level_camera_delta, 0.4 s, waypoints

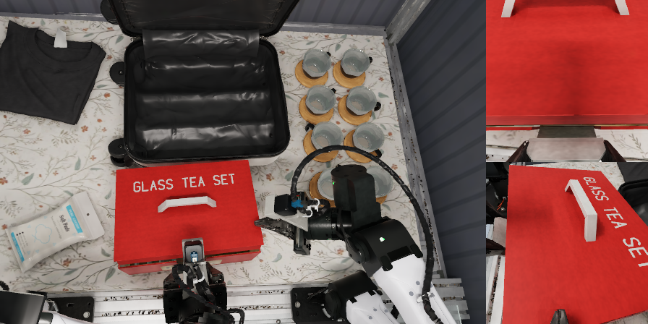R 120 706 150, -88 47 7, 11 5 99, 0. L -3 739 68, -10 71 70, 99 1 12, 54. Camera 886, 11 93 36, 99 -12 0

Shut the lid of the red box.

R498521505506503499500 L500500500500500500459
